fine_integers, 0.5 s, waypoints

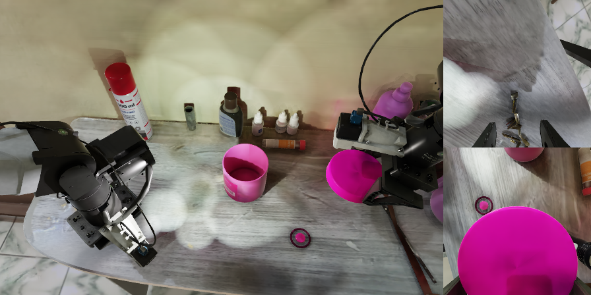R 271 -321 146, 4 36 -93, 98 -20 -3, 88. L 193 108 46, -1 1 -100, -79 62 1, 42. Camera 3 -113 595, 57 7 -82, 7 -100 -4
27089,-32105,14570,-22213,-18015,-3853,8793,19302,10756,4591,13738,-28163,-185,4201

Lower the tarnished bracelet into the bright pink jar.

27071,-32092,14584,-22200,-18034,-3868,4750,19611,10765,2207,12504,-28675,-107,2644
